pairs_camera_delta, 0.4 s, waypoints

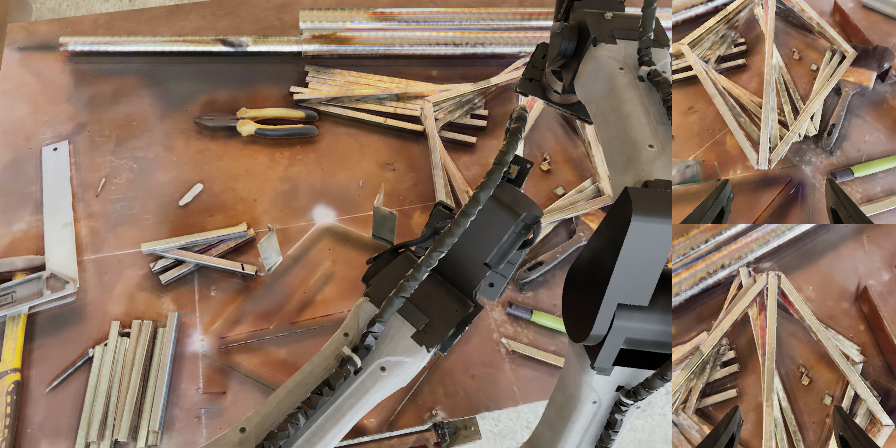R 311 -180 711, 31 -4 95, 84 47 -26, 65. L 172 11 616, 41 -25 88, 84 48 -25, 65. Camera 702, 0 -47 -88

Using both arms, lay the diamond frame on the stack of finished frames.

done
